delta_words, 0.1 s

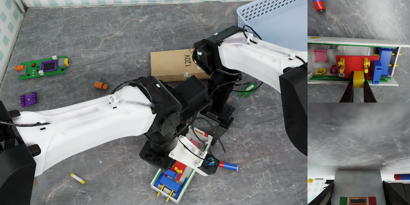R 52 680 275, -34 79 -51, 85 3 -52, 72. L -25 646 204, 5 100 -7, -48 -4 -87, 16. Camera 713, -8 88 47, 100 9 0

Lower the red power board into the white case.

R right 6 down 3 away 2 tipright 2 close 10 L right 6 up 11 away 5 tipaway 1 tipright 2 close 6
